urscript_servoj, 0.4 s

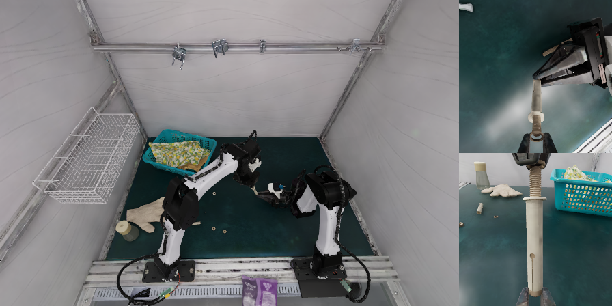R joints 9 123 30 76 -71 -20, 305 -89 58, 16 98 -10, 99 -15 6, 10. L joints -44 117 109 -67 14 -12, 303 -41 155, 2 -36 -93, -54 -79 29, 11. Camera -126 68 882, 65 -2 -76, -2 -100 1
servoj([0.1540, 2.1448, 0.5219, 1.3297, -1.2417, -0.3433]) # right
rq_move(227) # right
servoj([-0.7617, 2.0424, 1.9085, -1.1707, 0.2475, -0.2146]) # left
rq_move(226) # left

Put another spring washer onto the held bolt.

servoj([0.1539, 2.1448, 0.5219, 1.3285, -1.2415, -0.3433]) # right
rq_move(255) # right
servoj([-0.7661, 2.0525, 1.8920, -1.1465, 0.2468, -0.2179]) # left
rq_move(255) # left
